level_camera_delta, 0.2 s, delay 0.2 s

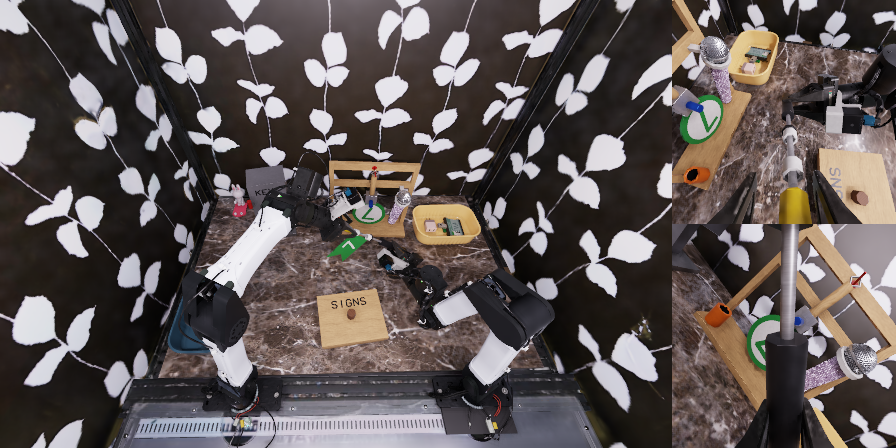R 189 719 512, -38 0 92, 60 -76 25, 22. L 48 594 488, 77 61 20, 24 1 -97, 43. Camera 873, 1 77 64, 100 -1 0

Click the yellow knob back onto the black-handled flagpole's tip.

R507504503499503500487 L498499499500499500501
